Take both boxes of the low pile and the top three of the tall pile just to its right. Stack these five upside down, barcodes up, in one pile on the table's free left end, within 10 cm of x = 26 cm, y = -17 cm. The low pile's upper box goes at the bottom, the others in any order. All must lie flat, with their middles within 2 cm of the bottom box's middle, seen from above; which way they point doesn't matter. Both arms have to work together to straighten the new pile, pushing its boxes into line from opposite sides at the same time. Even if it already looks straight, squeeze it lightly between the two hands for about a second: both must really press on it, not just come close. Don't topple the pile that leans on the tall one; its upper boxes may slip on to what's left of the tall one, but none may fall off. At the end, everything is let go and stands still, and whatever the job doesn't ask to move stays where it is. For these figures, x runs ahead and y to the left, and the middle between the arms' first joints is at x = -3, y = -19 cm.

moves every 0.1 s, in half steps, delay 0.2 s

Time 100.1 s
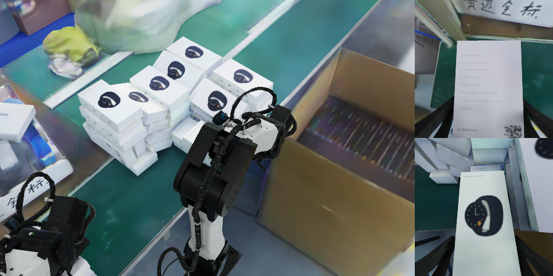C551 R510714402450575544567501575094 L415706325456586526554502584094

L490402513538500502500
R500502500500500500476 L493404516540500498500
R500502500500500500476 L494412518540500495500
R499498496500500500487 L496422524542502491500
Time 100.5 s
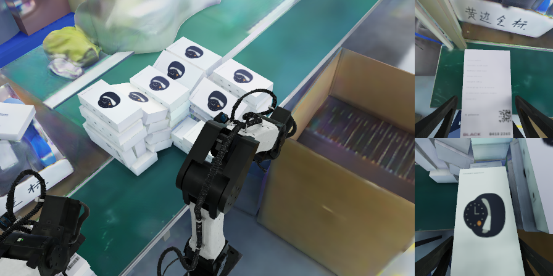C551 R510715402450575543567502574088 L415698325457583534554493584094

R496496493500500500491 L499426527544502487500
R490490482500500500491 L501436530544504484500
R485484473500500500491 L504446530543504483500
R476478458 L507452533543506480500
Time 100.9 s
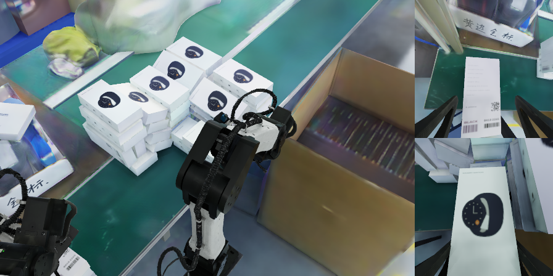C551 R510715402450575543567502574079 L415691326461580545553480583094

R468472443 L508450535545506479500
R458460431 L509446536547506479500
R453452425495502504490 L511440538549506478500
R460464439494502505490 L510444534544504484500
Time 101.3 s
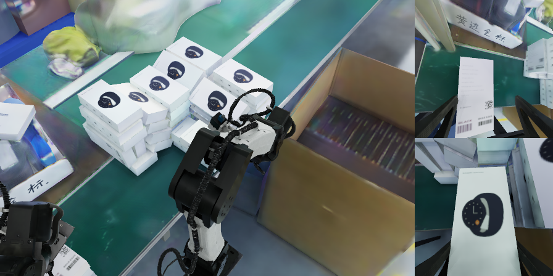C551 R508711399451574545567499574079 L415689327469579554551466579094

R457460442492504509490 L507442533541504487500
R452456446489508515490 L506444532541504487500
R446444444488510517490 L504442530541504487500
R440430446491514520490 L503440529543502485500
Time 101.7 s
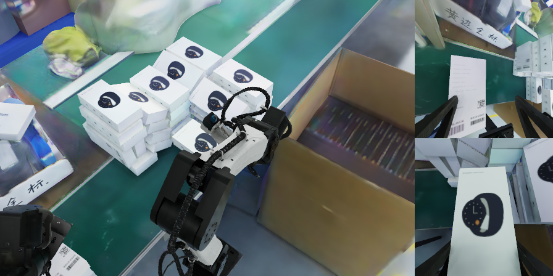C551 R505703393452574547568498574079 L417688330477575562548454574094

R435424453492516528490 L506436532543504485500
R430418459493518532490 L506436532543504485500
R443434472496514527490 L505438527538502489500
R439432473494514531490 L505438527538502489500
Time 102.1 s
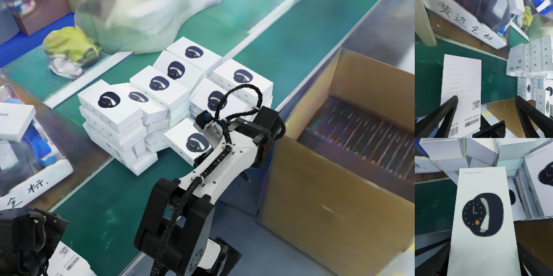C551 R499694386451573548573504568079 L417687331482571568544444570094

R435430471494514536490 L503436526542502488500
R430422472495516538490 L503436526542504488500
R425418469496516542490 L503432526545504486500
R421416467494516546490 L506426532547504484500
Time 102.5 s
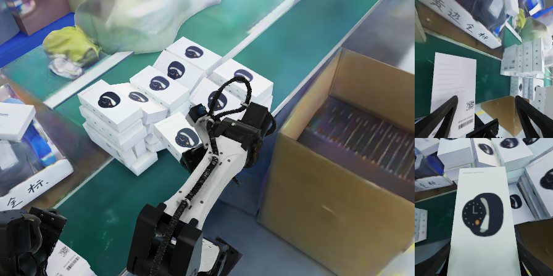C551 R491686382447569549577515562079 L418686333487568572541437566094

R432428471493512545490 L506426529545504486500
R429430471490510547490 L506424529548504486500
R425432469488510551490 L507422528551504483500
R437442474493506542490 L505424525547504487500
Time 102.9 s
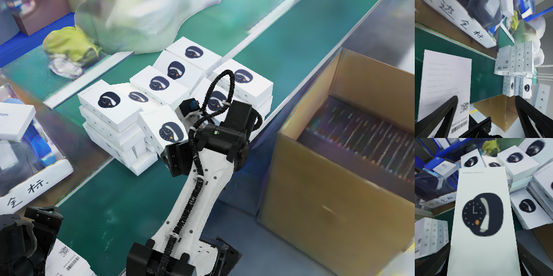C551 R482677378440561551578530555079 L418685334493562578535428560094

R438442476493506545490 L506418526548504486500
R438446479490504547490 L506414529551504486500
R428450476487500553490 L507412528554506484500
R426456473483498555490 L507412528554506481500
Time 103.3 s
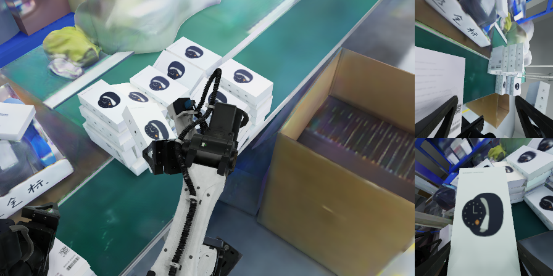C551 R473670373431552550572550548079 L419684336498555584529420553094

R428464476479496556490 L509406526557506481500
R431464479478494555490 L509404526559506480500
R433466482477492553490 L510406525559506480500
R435468484477490550490 L509406526559506480500
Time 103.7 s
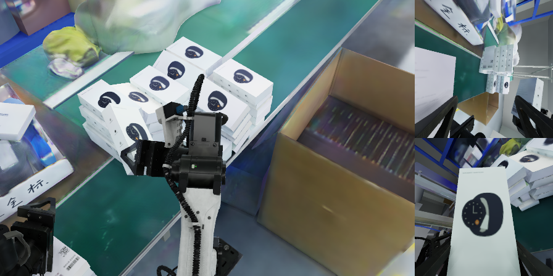C551 R461666366419540543557571542079 L420682339503544590520412543094

R438470484477488548490 L509408526557506481500
R440470485479486546490 L507414528556506482500
R440472485480486545490 L508420532551504483500
R442472483480484545490 L508422538548504486500
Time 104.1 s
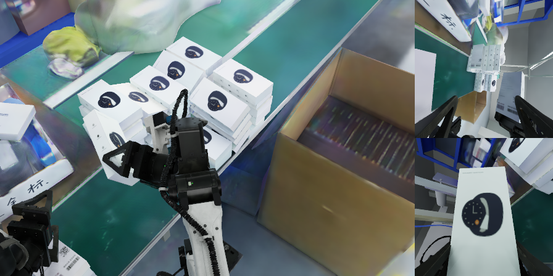C551 R451667362409529530537589528079 L421678342508529595509404528094

R446472482483484542490 L508424538544504490500
R454468489489486537490 L510424534542504494500
R463466489494488534490 L509420529540504498500
R473464496503492526490 L508414519537504501500
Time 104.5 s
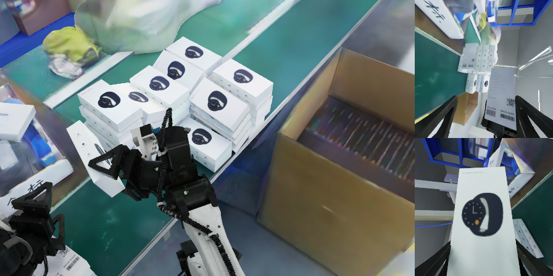C551 R442670358403518516520597510079 L421678347510520597500402520094

R479468497506494523490 L509412521535504502500
R482470494508494522490 L511410522535504505500
R481476490507492521490 L512414524535504505500
R481480490505492519490 L514418523532504504500
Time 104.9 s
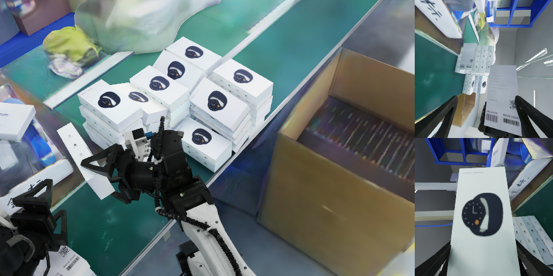C551 R438669357401511511511599502079 L421678350510517598497402517094

R484478493507492518490 L514420520532504504500
R485478492508494519490 L512416521532504504500
R487478490508494519490 L511418522532502504500
R490476491511496517490 L513418518531502506500
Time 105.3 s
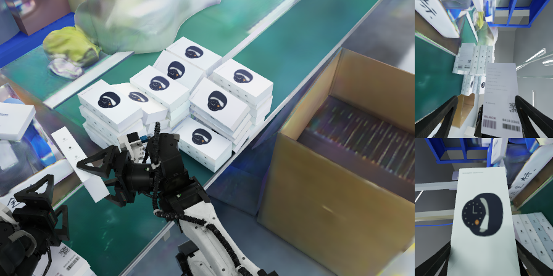C551 R436670356400508506507600495079 L421678352510516598497401516094

R495474494516498516490 L511420514531502506500
R497472497519500513490 L510420509531502506500
R499474496519500513490 L508422509531502506500
R499478496517500512490 L508422509529502504500
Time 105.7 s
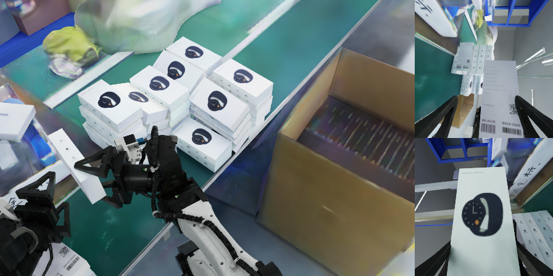C551 R434670355400505504505600492079 L422677354511515598497401516094

R499478496516500510490 L508422509528502505500
R499480496515500508490 L506428508528502505500
R499482498512500508490 L505444503522500505500
R500486503511502507490 L503462500517500504500
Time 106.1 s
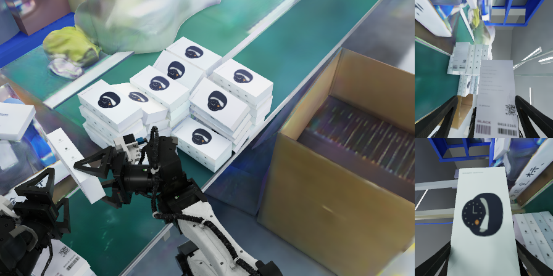C551 R434670355400503503503600494079 L422674355511511599497401511094

R500490503507502505490 L500474500511500504500
R500492503 L497482500507498502500
R500496503 L497490500
L497494500
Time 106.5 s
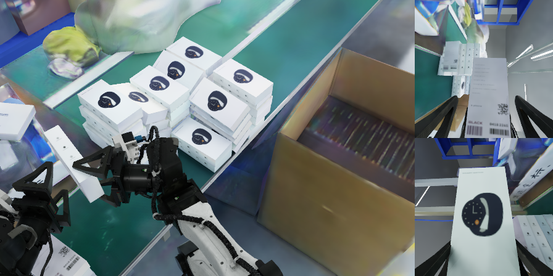C551 R434668354400500503500600499079 L423669355512504599498400504094

hold
hold
hold
hold
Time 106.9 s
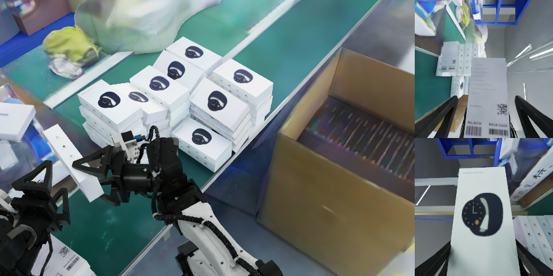C551 R434668354400500503500600499079 L423668355512502599499400503094

hold
R497502490500496500490
R491502479500492500490
R489502471500488500490
R489502471500488500490
R491502476500490500490
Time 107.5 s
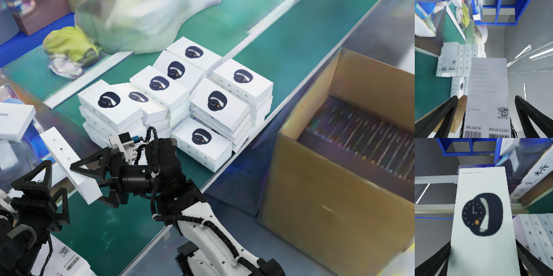C551 R433668352400500499500600499079 L423668355511502599499400503094

R496502485
R497502490500496500490
R495502488500496500490
R494502484500494500490
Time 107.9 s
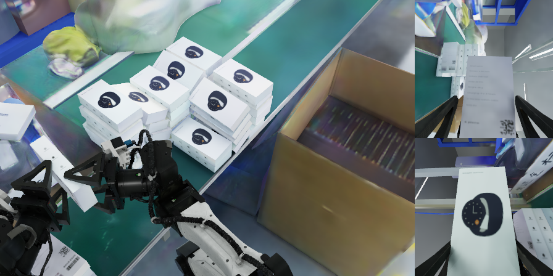C551 R431668348400500493500600499079 L423668355511502599499400502094

R494502484500494500490
R497502487500496500490
R498502494
R499502498
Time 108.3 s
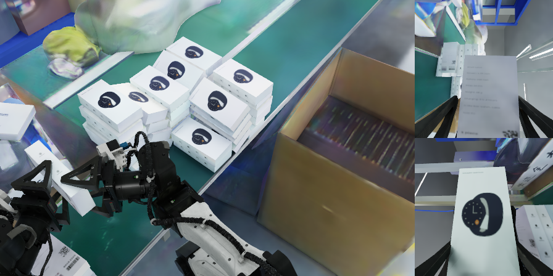C551 R430668345401500489500600499079 L423668355511502599499400502094

hold
hold
hold
hold
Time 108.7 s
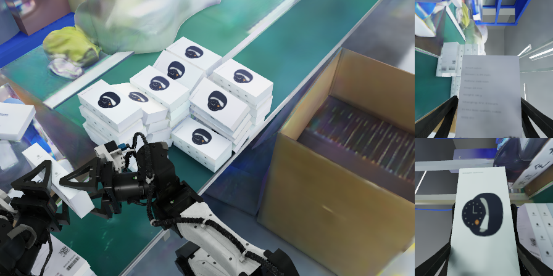C551 R430668344401500487500600499079 L423668355511502599499400503094

hold
hold
hold
hold
hold
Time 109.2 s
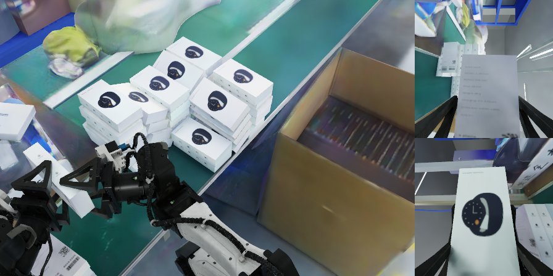C551 R430668345401500488500600499079 L423668355511503599499400503094

L502500499500502500477
L502500499500502500477
L500500500500500500487
L499502498500500500492
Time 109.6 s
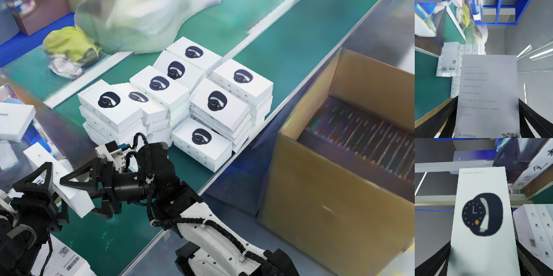C551 R430668345401500488500600499079 L423668355511503599499400503081

L499502498500500500492
L499502498500500500492
R502498499500498500515
R502498499500498500515
R502500499500498500511
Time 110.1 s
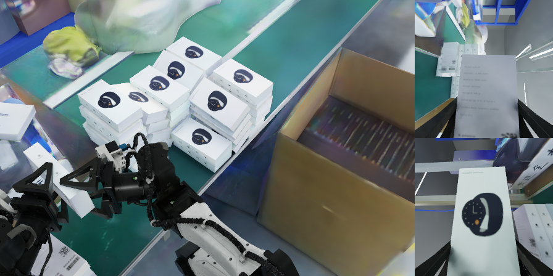C551 R430668345401500488500600499081 L423668355511503599499400503080

R500506500 L500496500
R500506500 L500496500
R500506500 L500494500
R506506508497502497500 L498496488
R514504514497506497500 L496494480501500502490
R527508535503512495500 L493498464495500507490
R532514548505516491500 L492500452491498510490
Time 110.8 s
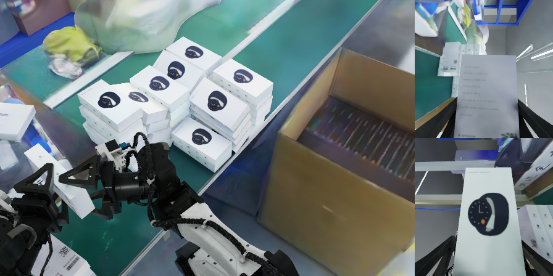C551 R430667345401499489499600501093 L423668355511504599499400504079

R534526560514516483500 L490512451478498518490
R530530561521514478500 L484524453469496523490
R522530557530508473500 L481542461459494529490
R512540552532504466500 L479548468452494532490
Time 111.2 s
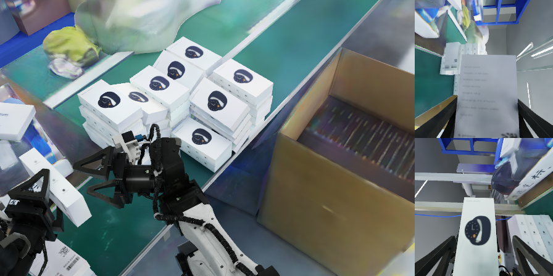C551 R436669355400502502502600507093 L423665348511507599504400506079

R507548543533500462500 L477542475451492535490
R508550538535498461500 L474530475453492537490
R510552534535496458500 L474528469454490538490
R510554534534496456500 L475528466454490538490
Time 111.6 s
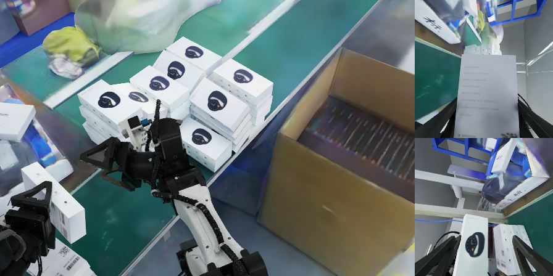C551 R437673364401515507516596523093 L421671344508529595518405527079

R510554528535494455500 L478532464452492540490
R509554524534492453500 L481532464451492538490
R508556516531488453500 L481532464451492538490
R506554513530484452500 L479538465449492539490
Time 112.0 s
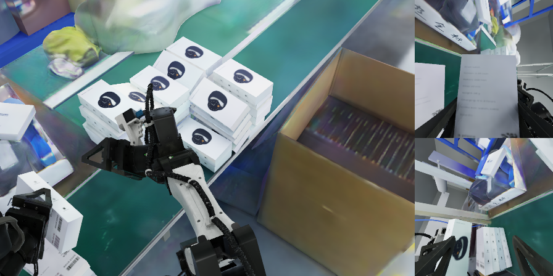C551 R438679370406532510533586540093 L418673340497548588532417546079

R503554503529480453500 L478548467447492539490
R503554497527476451500 L476558465444490539490
R505554493526474453500 L475560464444490539490
R505554493523474452500 L474554462445490540490
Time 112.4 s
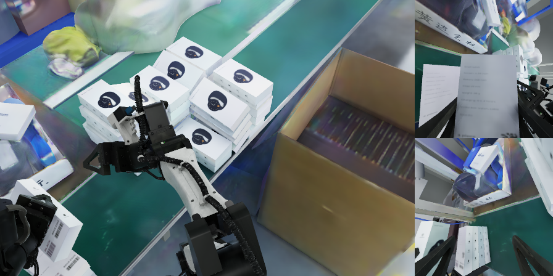C551 R437686374413548511545569556093 L417674335486562577544434561079

R504552489521472454500 L472550461445490540490
R504552486521470454500 L471546459444490542490
R504550483520466455500 L471548459445490540490
R506550482517466455500 L471548459448490538490
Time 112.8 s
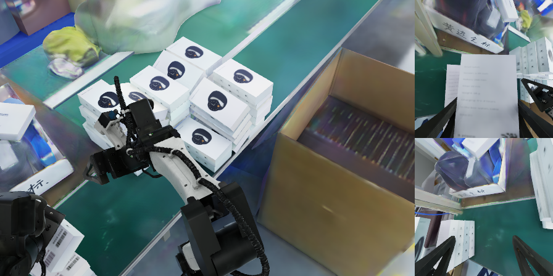C551 R436692374423563508549551571093 L415680332473574562552457574079

R507546481514468457500 L472550463453492534490
R509542480512470461500 L476550468458492527490
R512534480507476468500 L480548475464494522490
R513526484504482473500 L485548482467496517490
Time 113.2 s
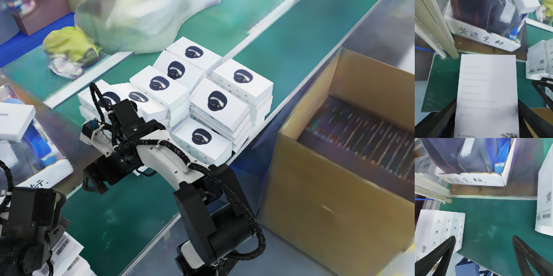C551 R434698372434575504544534583093 L414685329462579547554478581079

R514518486499490480500 L486536483475496513490
R513512487497494484500 L489534486476496512490
R513508487495496488500 L489532486477496514490
R510508487494496489500 L490534488476498512490
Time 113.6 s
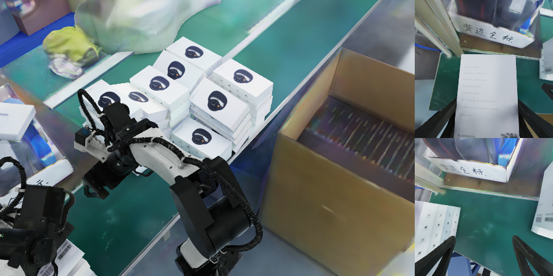C551 R434701372440580503540526588093 L413690328458582540554487583079

R510506487492496491500 L490530485478498511490
R508506488492498491500 L490528485478498511490
R508506491494498492500 L490528485478498511490
R506506492496500495500 L489532486478498511490
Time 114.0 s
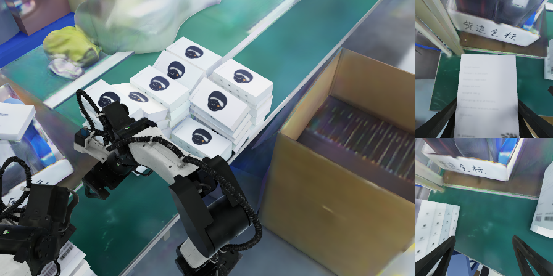C551 R435701371442581502539525589093 L413692329457582537554490583079

R503504495 L490532485478498511490
L489528483478498511490
L489524483481498511490
L490524482481498511490
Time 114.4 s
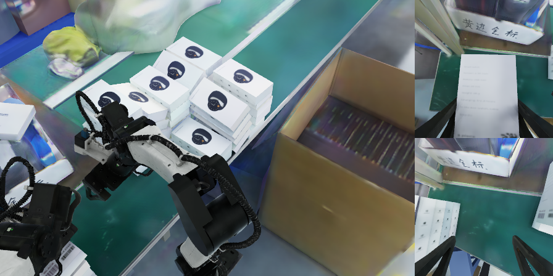C551 R436702370444583500539526588093 L413694329457583536554492584079

L490524482482498510490
L490524482481498511490
L489524481481498511490
L490524482482498510490
L492522481482498507490
L492518481484498503490
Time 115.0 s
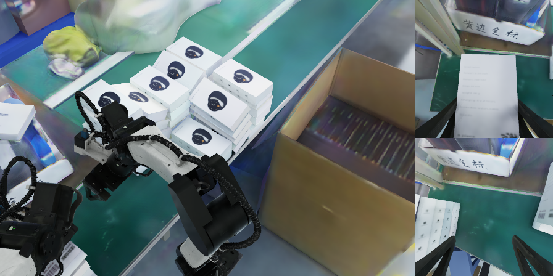C551 R436702370444583500539526588093 L412694330455582535554494584079

L493516482486498502490
L496514483490498500490
L496514483492498499490
L497514484492498499490
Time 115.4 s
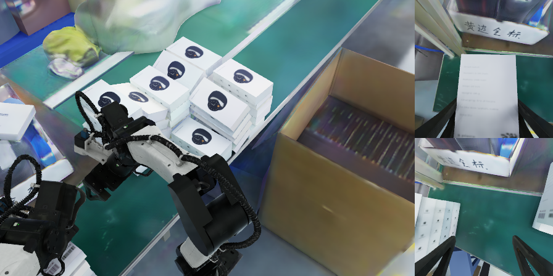C551 R436702370444583500539526588093 L412695330453582533555498584079

L498514486493498498490
L501512486493498498490
L503512487493498498490
L501512489493498498490
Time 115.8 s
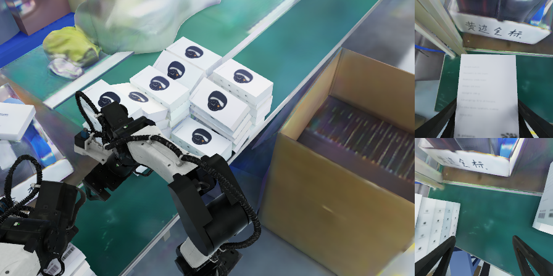C551 R436702370444583500539526588093 L412695329453582532555499584079

L502512490
L505510493
L505510493
L505510493
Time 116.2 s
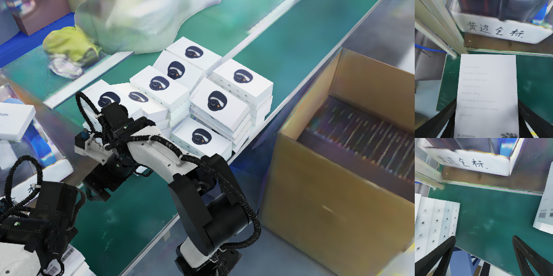C551 R436702370444583500539526588093 L411695329452582531554501584079

L505510493497500497516
L503510495497500497516
L502508496497500497511
L502492512507500499500
L498484517511500501500
